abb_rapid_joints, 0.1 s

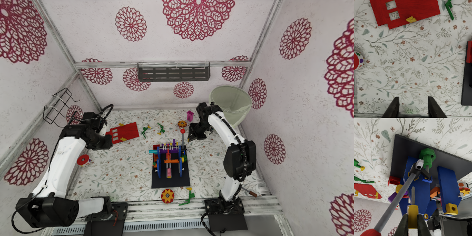R joints 13 104 95 -80 -30 84, 315 -144 194, -7 48 -88, -94 -32 -10, 12. L joints 0 76 79 -75 0 -2, 269 303 233, 31 0 -95, 2 -100 1, 34. Camera -116 -46 884, 65 -3 -76, -4 -100 0
T_ROB_R: MoveAbsJ [13.1,103.7,95.4,-79.9,-29.8,84.2], vmax, fine, tool0;
T_ROB_R: g_MoveTo 11.9;
T_ROB_L: MoveAbsJ [-0.3,76.3,79.1,-75.2,0.3,-1.9], vmax, fine, tool0;
T_ROB_L: g_MoveTo 33.9;

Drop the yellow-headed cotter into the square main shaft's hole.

T_ROB_R: MoveAbsJ [12.9,107.0,92.0,-78.7,-31.5,86.4], vmax, fine, tool0;
T_ROB_R: g_MoveTo 0.0;
T_ROB_L: g_MoveTo 34.0;
